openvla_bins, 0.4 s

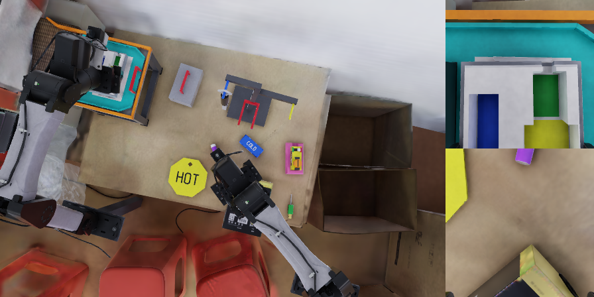R 32 90 906, -12 -11 99, 82 -58 4, 87. L -313 -207 807, 7 -38 92, 98 22 2, 76. Camera 1010, 0 -6 -100

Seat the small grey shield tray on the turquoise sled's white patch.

128 128 128 128 128 128 237 128 125 144 129 128 127 95
